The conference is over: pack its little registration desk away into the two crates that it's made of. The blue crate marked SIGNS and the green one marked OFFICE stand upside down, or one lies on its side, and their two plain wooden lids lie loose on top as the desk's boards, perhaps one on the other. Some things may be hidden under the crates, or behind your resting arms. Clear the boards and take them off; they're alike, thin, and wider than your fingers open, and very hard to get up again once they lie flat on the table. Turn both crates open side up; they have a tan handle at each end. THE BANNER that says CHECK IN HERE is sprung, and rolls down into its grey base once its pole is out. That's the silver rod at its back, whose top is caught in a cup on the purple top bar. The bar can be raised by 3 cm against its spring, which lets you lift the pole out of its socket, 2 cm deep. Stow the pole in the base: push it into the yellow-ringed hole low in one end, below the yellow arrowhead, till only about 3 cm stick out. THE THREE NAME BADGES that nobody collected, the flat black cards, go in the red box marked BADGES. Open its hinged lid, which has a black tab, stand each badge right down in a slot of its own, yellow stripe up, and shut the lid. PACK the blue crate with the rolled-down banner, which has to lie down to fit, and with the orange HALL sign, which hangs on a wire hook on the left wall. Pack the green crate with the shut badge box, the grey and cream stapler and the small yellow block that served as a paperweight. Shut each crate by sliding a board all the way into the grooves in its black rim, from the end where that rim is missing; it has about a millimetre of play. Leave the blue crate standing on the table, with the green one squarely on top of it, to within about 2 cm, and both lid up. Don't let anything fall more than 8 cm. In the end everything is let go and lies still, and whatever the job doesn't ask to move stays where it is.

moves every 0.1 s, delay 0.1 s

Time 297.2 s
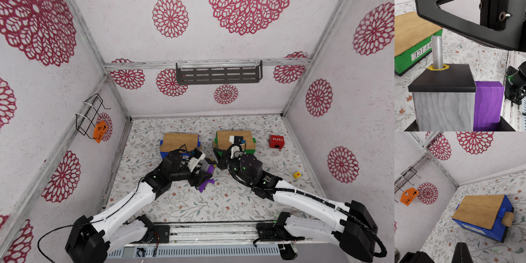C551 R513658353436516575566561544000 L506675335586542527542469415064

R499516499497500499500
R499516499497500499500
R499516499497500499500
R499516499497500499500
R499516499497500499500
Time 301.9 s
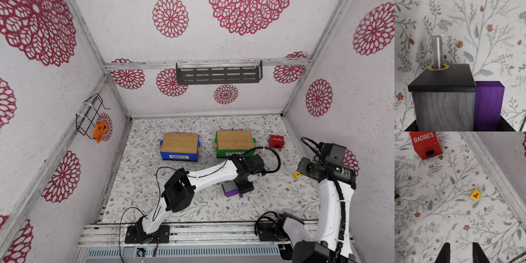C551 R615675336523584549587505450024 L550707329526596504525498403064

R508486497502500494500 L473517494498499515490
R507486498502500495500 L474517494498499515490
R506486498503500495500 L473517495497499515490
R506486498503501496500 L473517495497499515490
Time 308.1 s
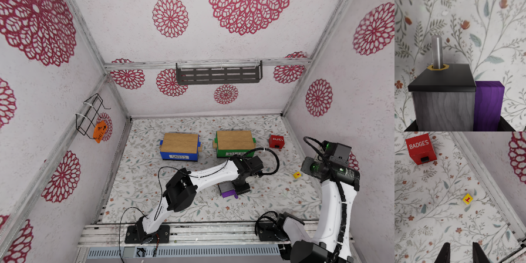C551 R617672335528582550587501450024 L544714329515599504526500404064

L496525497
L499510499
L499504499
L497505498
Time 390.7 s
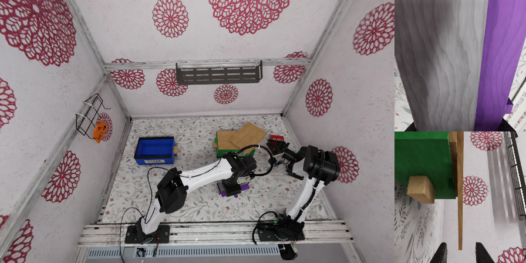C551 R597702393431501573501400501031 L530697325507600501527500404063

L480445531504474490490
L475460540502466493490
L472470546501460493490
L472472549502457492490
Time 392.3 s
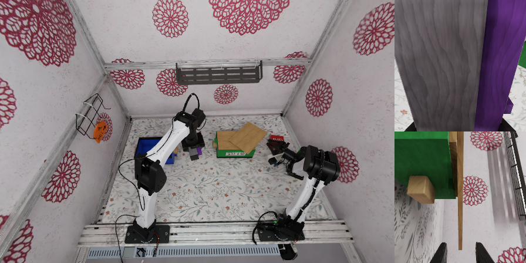C551 R597702393431501573501400501031 L486686373509599510594488531063

L450488532502454495490
L448488530503455496490
L446488526503455496490
L446488525503455496490
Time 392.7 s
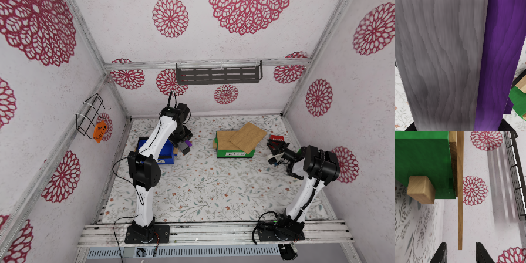C551 R597702393431501573501400501031 L470686382508599512571486569063

L444488523503455496490
L443488522503454496490
L441489519503454497490
L441489517502454497490
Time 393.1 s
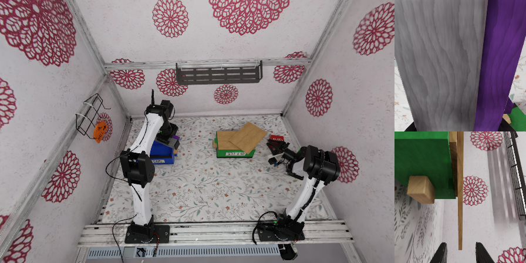C551 R597702393431501573501400501031 L453686388506599514533485593063

L455507513503464498490
L467525509503473499490
L483522505502484501490
L492501507506491501490
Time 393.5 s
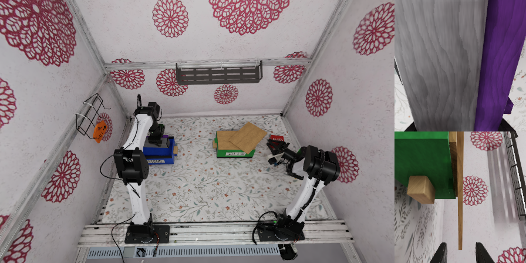C551 R597702393431501573501400501031 L440697388504600507503493600063

L496479514511495502490
L496478512510496502490
L495478506508497502490
L495479504507497502490
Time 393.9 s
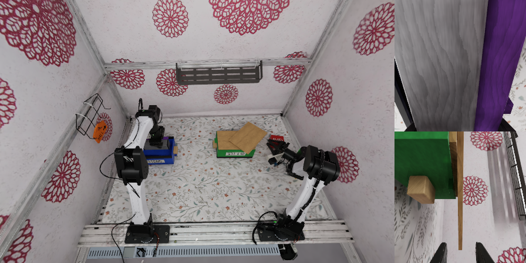C551 R597702393431501573501400501031 L440697391504599512501488599063

L495479503506498502490
L495479503506498502490
L495479502506498502490
L496479503506498502490
L496479503506498502490
L496479503506498502490
L496479503506498502490
L496479503506498502490
L495479503506498502490
L495479503506498502490
L496479503506498502490
L496479503506498502490
L496479503506498502490
L495479503506498502490
L495479503506499502490
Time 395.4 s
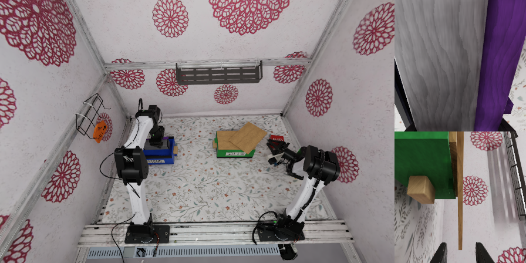C551 R597702393431501573501400501031 L440697391504599512500488599063

L496481503506499502490
L497483503505499502490
L497485503504499502490
L497486503504499502490
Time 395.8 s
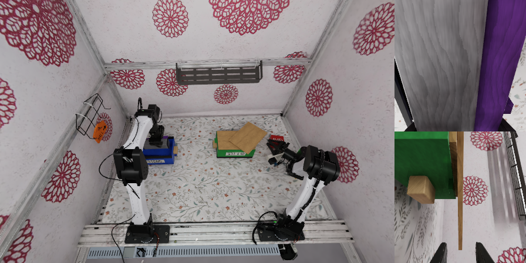C551 R597702393431501573501400501031 L440696391504599514500486599063

L496486503504499502490
L496488501504499502490
L496488501503499502490
L497494499496499501490
L498501496489499500490
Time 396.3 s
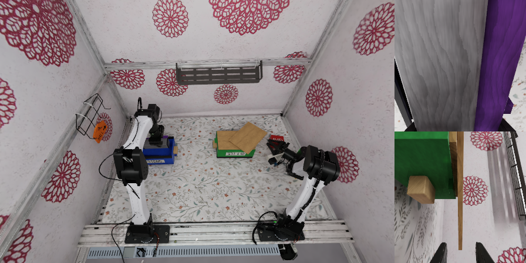C551 R597702393431501573501400501031 L440694391504599514500486599063

L498512496487499500490
L499530491484500499490
L500541486485500499490
L500540489489500500490
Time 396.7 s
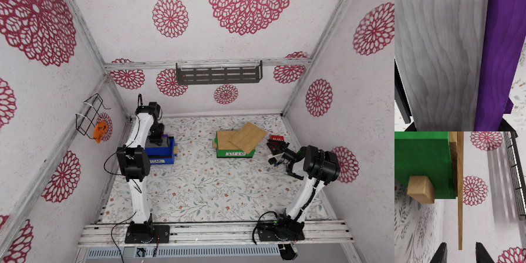C551 R597702393431501573501400501031 L440697392504600506500494600063

L499540493493500500490
L499538498497500500490
L499528501
L499524503
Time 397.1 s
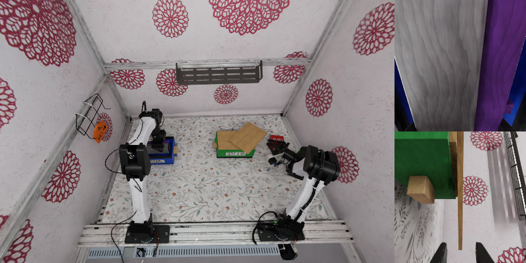C551 R597702393431501573501400501031 L440709389504600500500500600063

L499519503
L499520501
L499519499
L499513499
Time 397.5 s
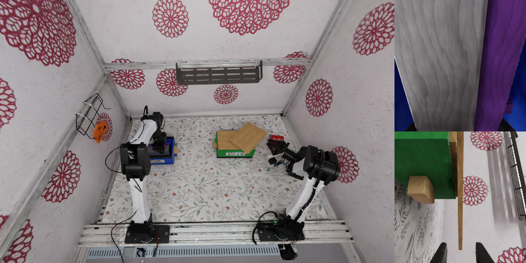C551 R597702393431501573501400501031 L440713390504600502500498600063

L499512499
L499514497
L499516496497500500490
L499517495497500500490
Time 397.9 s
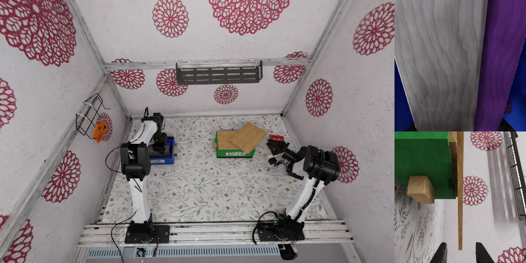C551 R597702393431501573501400501031 L441715391504600503500497600063

L499516496497500500490
L499514496497500500490
L499511496497500500490
L499510496496500500490
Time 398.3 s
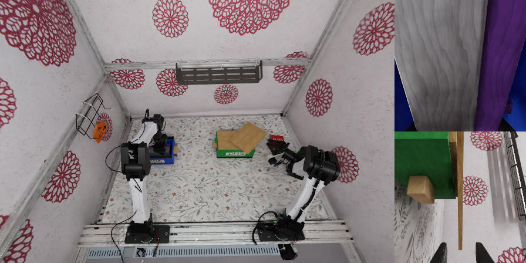C551 R597702393431501573501400501031 L441716391504600504500496600063

L499510495496500500490
L499510494496500500490
L499510494496500500490
L499510494496500500490
L499510494496500500490
L499510494495500500490
L499509494496500500490
L499507495496500500490
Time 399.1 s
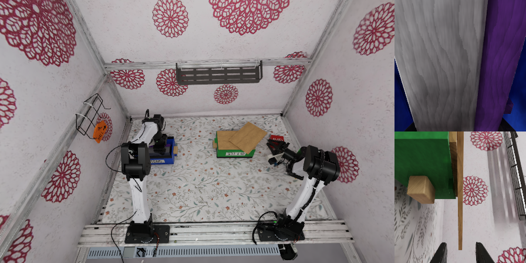C551 R597702393431501573501400501031 L441718391504600503500497600063

L499505495
L499504496
L499504496
L499504496
L499504496
L499504496
L499503496
L499503497
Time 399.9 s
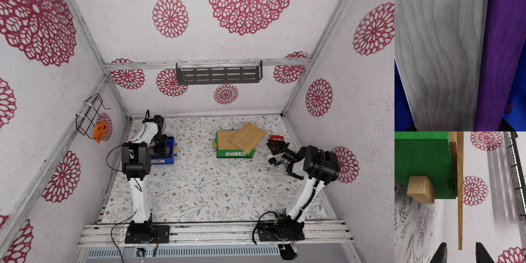C551 R597702393431501573501400501031 L441718391504600502500498600063

L499503497
L499502497
L499502497
L499503497
L499502497
L499503497
L499503497
L499503497
L499503497
L499503497
L499502497
L499502497
L499502497
L499502497
L499502497
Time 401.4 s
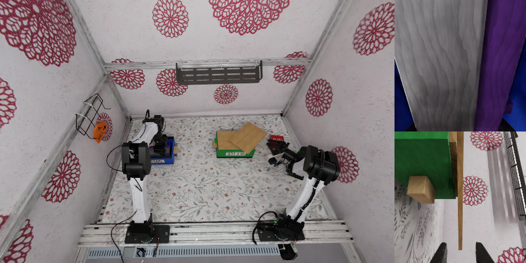C551 R597702393431501573501400501031 L441718391504600502500498600063

L499502497
L499503497499499500514
L499503498499499500515
L499489498499499500513
L500476498
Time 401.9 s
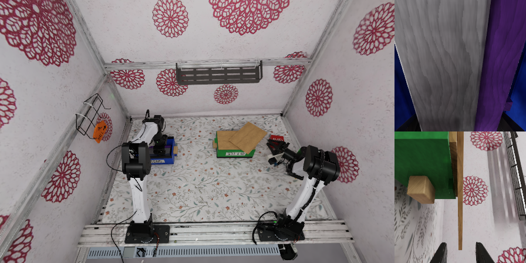C551 R597702393431501573501400501031 L440718390504600500500500600077

L500464500
L499459499
L495459496503497502500
L491461494505494505500
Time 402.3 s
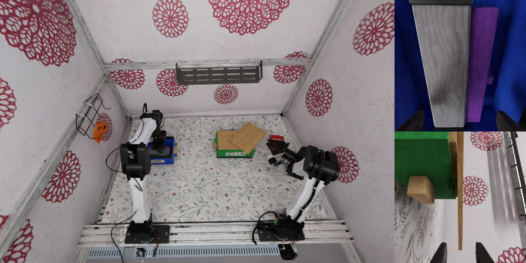C551 R597702393431501573501400501031 L440707392504600502500498600077

L483463493510490509500
L475457496517487513500
L467456497524482518500
L460459502529479521500
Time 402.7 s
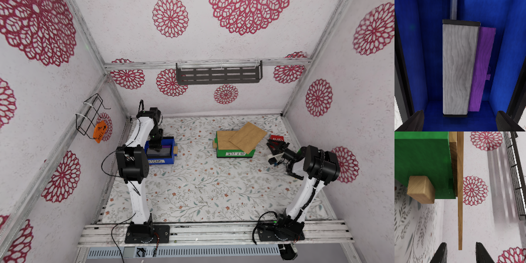C551 R597702393431501573501400501031 L435698387494599509491491599077

L456463507532477523505
L454464512535476524505
L452463514536475525500
L452460514538474526500
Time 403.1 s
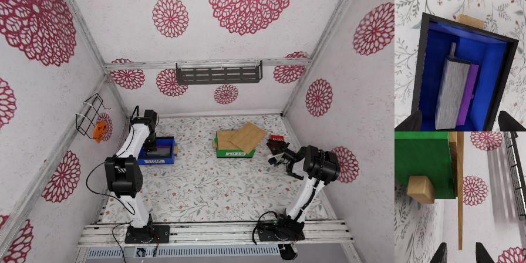C551 R597702393431501573501400501031 L423692384469591527477465591081

L451456513539474526500
L451454511539474526500
L452452509540474526505
L452450507540474527505
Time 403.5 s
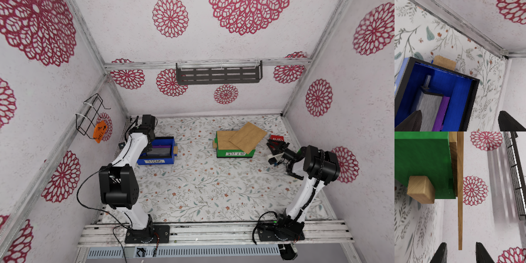C551 R597702393431501573501400501031 L410685385442571540472436571083

L452449504540474527500
L453446503541474527500
L453444500542474527500
L455442497541474527500
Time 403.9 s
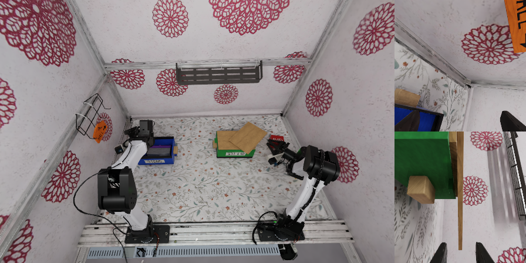C551 R597702393431501573501400501031 L397679386419541541478413544085

L461445495538477524500
L468450495534479521500
L478462495527484517505
L485471494521488513505
